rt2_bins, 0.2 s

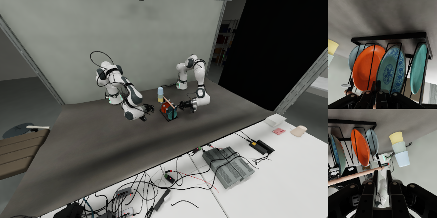R 525 -162 191, -63 67 -39, -78 -57 28, 17. L 541 117 119, -51 -77 -38, 86 -44 -27, 5. Camera 1357 -377 828, -73 30 -62, 39 92 0

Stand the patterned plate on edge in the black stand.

0 128 128 128 128 128 128 207 128 126 125 128 128 128 255
